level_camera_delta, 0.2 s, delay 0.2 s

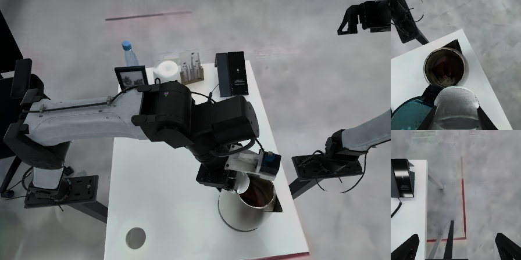R 454 416 569, -5 87 49, 99 0 10, 95. L 85 486 162, 49 85 -17, -32 -1 -95, 45. Camera 779, 0 86 50, 100 0 0

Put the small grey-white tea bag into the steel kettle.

R500500500 L517499506499501496495
